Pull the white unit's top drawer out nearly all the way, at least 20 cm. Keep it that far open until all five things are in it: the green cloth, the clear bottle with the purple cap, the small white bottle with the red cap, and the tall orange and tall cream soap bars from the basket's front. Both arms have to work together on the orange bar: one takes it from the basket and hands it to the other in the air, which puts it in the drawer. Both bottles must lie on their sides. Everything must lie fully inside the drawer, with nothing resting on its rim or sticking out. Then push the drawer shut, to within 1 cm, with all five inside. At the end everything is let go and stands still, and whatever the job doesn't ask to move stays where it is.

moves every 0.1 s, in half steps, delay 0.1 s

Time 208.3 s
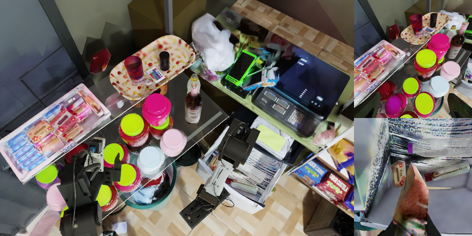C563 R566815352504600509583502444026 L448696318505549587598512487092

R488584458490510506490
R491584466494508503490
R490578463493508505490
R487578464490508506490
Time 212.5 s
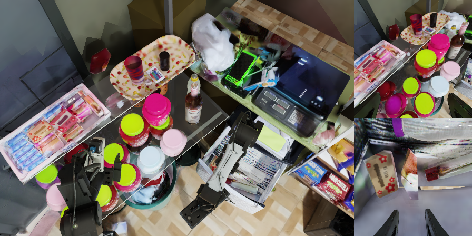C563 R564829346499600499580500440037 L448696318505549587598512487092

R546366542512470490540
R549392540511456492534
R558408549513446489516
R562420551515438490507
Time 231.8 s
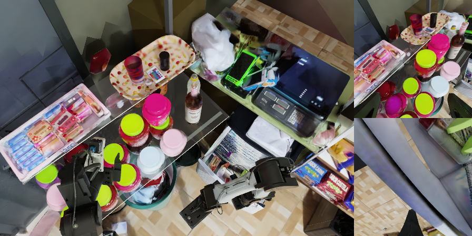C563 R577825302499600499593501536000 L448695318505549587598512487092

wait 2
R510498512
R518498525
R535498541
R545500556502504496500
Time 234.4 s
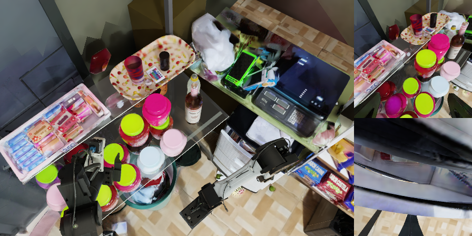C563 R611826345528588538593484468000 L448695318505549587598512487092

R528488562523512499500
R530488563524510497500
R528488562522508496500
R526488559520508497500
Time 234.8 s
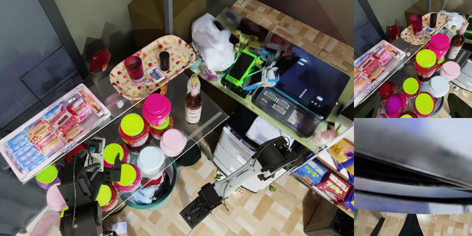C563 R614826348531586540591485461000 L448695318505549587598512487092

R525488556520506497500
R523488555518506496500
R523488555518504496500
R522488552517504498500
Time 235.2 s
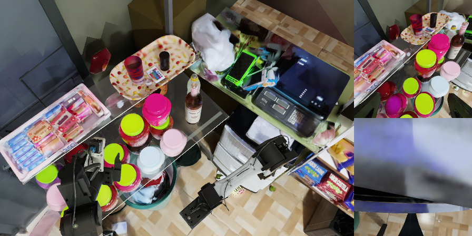C563 R616827351534584542589486456000 L448695318505549587598512487092

R519488546515500497500
R516488542514498496500
R514488541511498497500
R513488539511496497500
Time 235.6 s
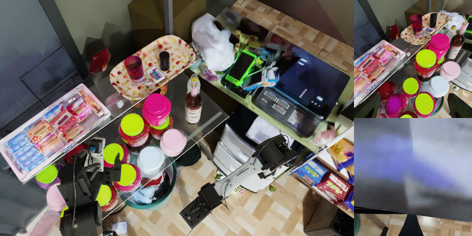C563 R617827352535583543588487454000 L448695318505549587598512487092

R513488539511496497500
R513488539511496497500
R511488535511496497500
R504488527508496497500
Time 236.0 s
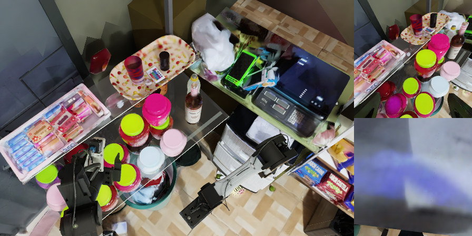C563 R618826354535583544588487453000 L448695318505549587598512487092

R502490522508496497500
R502490522508496497500
R502490522505494498500
R503490520505494498500
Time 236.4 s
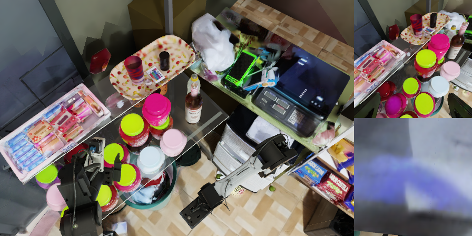C563 R618827354535583544587488452000 L448695318505549587598512487092

R503488520506494497500
R503488520506494497500
R503490520506494497500
R503490520506494497500
R503488520506494497500
R503488520505494498500
R493486512505494498500
R486484506506494497500
R466478491505494498514
R447470476505494498507
R434456467502494501519
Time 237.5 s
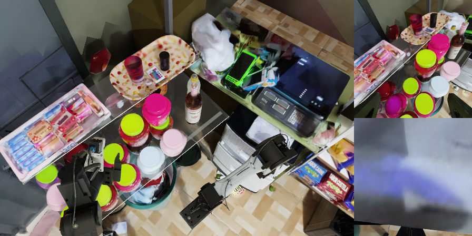C563 R616825355537579549588488454009 L448695318505549587598512487092

R431450455495498504514
R439450452493502505529
R443452454491504504520
R441456453490504506529
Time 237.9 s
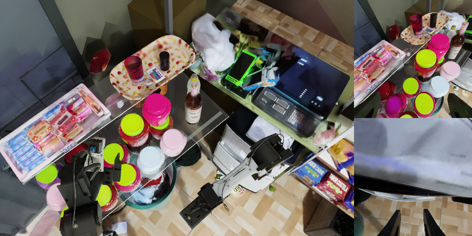C563 R609814354537577552589488456041 L448695318505549587598512487092

R438460449488504505520
R445468450488506505522
R449476451487508507513
R459494453486508509506
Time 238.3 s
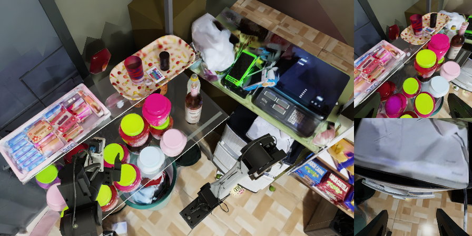C563 R604805353536576554590487458073 L448695318505549587598512487092

R468508454487510507500
R472518454487510507500
R472522454486510509500
R476518456487508507500
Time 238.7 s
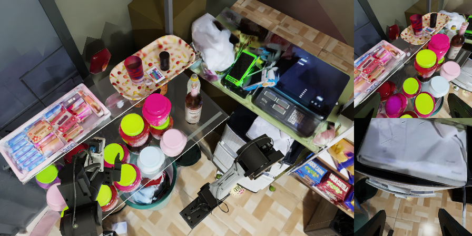C563 R602804352536577554590488457073 L448695318505549587598512487092

R478518457486508506500
R483514464488508505500
R494506477493506501500
R499504486
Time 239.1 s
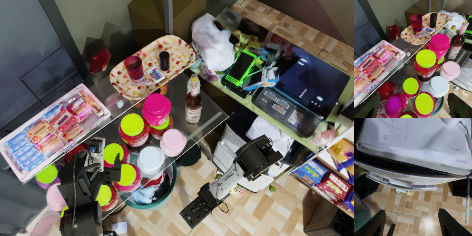C563 R599806349535580549589488456073 L448695318505549587598512487092

R500502491
R501502494
R502500496
hold
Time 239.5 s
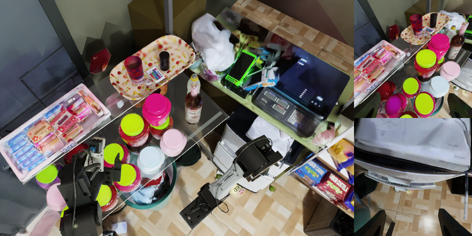C563 R599806348536580548588488455073 L448695318505549587598512487092

hold
hold
hold
hold
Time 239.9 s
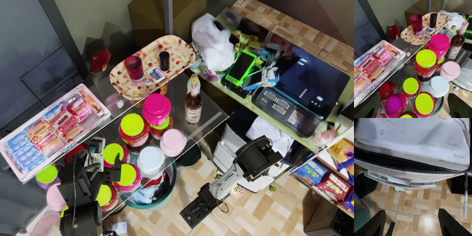C563 R599806347536580548588488455073 L448695318505549587598512487092

hold
hold
hold
hold
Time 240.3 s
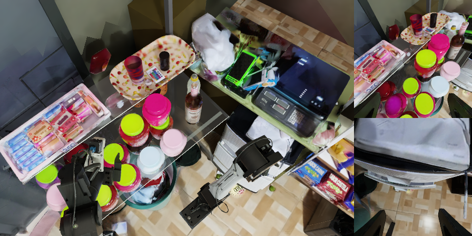C563 R599806347536580548588488455073 L448695318505549587598512487092

hold
hold
hold
hold
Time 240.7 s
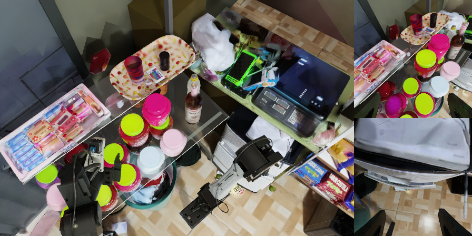C563 R599806347536580548588488455073 L448695318505549587598512487092

done
